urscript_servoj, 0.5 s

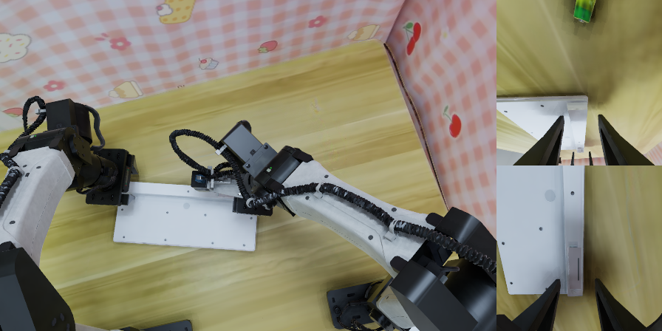R joints 36 99 55 -34 -9 -38, 251 -13 34, 8 26 -96, 97 -25 1, 49. L joints 2 107 66 -52 12 -73, 309 208 30, -5 -20 -98, 97 -26 1, 47. Camera 141 0 758, 22 -4 -98, -19 -98 0
servoj([0.6308, 1.7217, 0.9661, -0.5965, -0.1625, -0.6661]) # right
rq_move(122) # right
servoj([0.0347, 1.8618, 1.1488, -0.9103, 0.2013, -1.2701]) # left
rq_move(127) # left

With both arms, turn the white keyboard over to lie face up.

servoj([0.6375, 1.7485, 0.9641, -0.5911, -0.1573, -0.6607]) # right
rq_move(125) # right
servoj([0.0369, 1.8618, 1.1192, -0.8915, 0.2104, -1.2731]) # left
rq_move(126) # left
